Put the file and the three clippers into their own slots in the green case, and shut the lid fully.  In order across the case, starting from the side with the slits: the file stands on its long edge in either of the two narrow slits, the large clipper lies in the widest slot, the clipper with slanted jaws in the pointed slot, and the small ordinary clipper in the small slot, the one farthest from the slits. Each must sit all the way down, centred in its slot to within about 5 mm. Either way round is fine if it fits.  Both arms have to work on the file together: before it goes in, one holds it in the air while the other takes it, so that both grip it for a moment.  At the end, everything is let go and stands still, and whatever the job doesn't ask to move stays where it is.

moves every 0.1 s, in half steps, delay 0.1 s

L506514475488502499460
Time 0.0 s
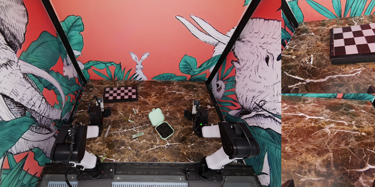C551 R595701379513546588599488492092 L431692381484537591598518510092

L512530447479504499460
L518540427472506498460
L521532414462508496471
L523528409453510494480
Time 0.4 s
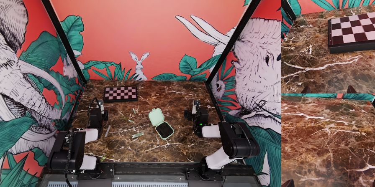C551 R595701379513546588599488492092 L433694374485545588598519507036

L524522402446510495494
L528526396441510493500
L527530394437510493500
L525532390434510492500
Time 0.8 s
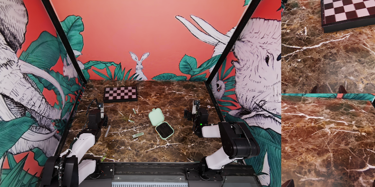C551 R595701379513546588599488492092 L436694360490563577598518498024

L526530388432510493500
L527526385434510492500
L527518390437510493500
L525512395439508494500
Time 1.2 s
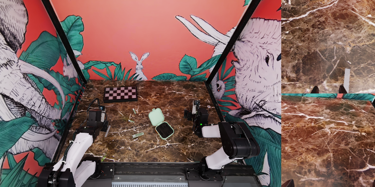C551 R595701379513546588599488492092 L439696349495581558598514489024

L519508420454506493500
L517512430454506493500
L514518436453506494500
L513512449460504495500
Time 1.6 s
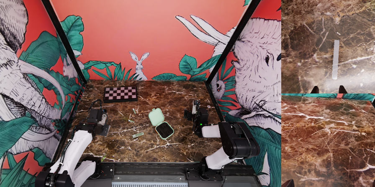C551 R595701379513546588599488492092 L441698338499592539598509483024

L510512464470504497500
L508514474478504495500
L507516483480504496500
L506514488482504495500
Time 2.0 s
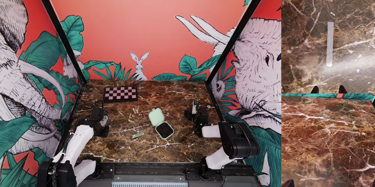C551 R595701379513546588599488492092 L442701333500597524598505481024

L505512493485504496500
L505510496488504497500
L505510496488504497500
L503504496490502498500
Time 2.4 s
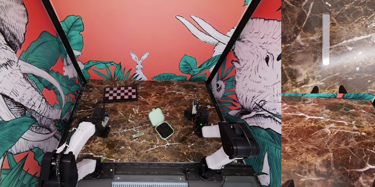C551 R595701379513546588599488492092 L443705332501599515598502479024

L502498499494502496500
L503494501
L503492501
L503494501
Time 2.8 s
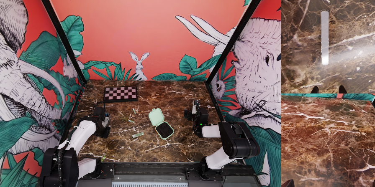C551 R595701379513546588599488492092 L443706332502599513598501478024

L503492501
L501494497
L500498496
L499500494
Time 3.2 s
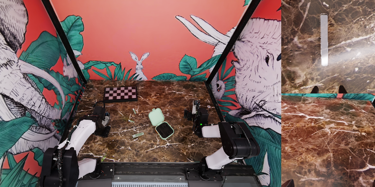C551 R595701379513546588599488492092 L443705333503599513598500478024

L500500496
hold
hold
hold
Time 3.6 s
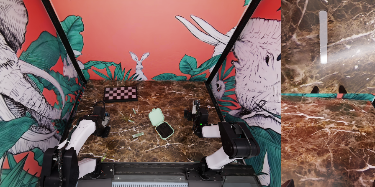C551 R595701379513546588599488492092 L443705332503599512598500478024

hold
L500506504
L499510507
L498516510
L497518512
L497520512
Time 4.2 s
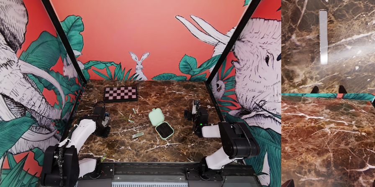C551 R595701379513546588599488492092 L443706332503599511598500478024

L497522512
L498524510
L498528505
L497528504
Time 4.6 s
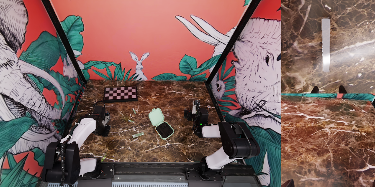C551 R595701379513546588599488492092 L443707335503599512598500478024

L497530504
L498528505
L498528505
L499528503
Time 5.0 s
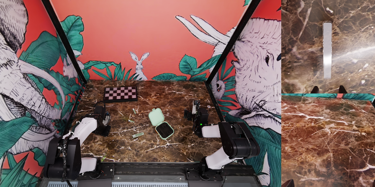C551 R595701379513546588599488492092 L443710336503599512598500478024

L498530501
L499528498
L499528498
L499528498
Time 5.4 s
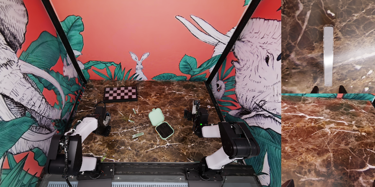C551 R595701379513546588599488492092 L443713337503599512598500478024

L498526496
L500524496
L500522496
L499524494
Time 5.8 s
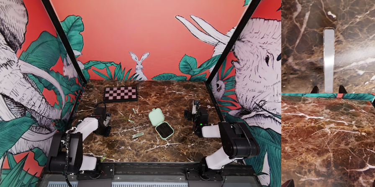C551 R595701379513546588599488492092 L443715338503599512598500478024

L500526491
L500522491
L500516491
L499512494
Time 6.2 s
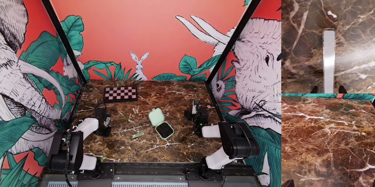C551 R595701379513546588599488492092 L443717338503599512598500478024

L500512491
L500512491
L499512489
L500510491
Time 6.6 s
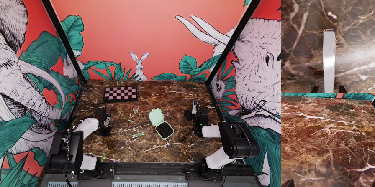C551 R595701379513546588599488492092 L443717337503599512598500478024

L500506496
L500500500
hold
L500498500
L500496500
L499494498
L499492498
L499490498
L499490498
L499494498
L500496500
L500496500500500500476
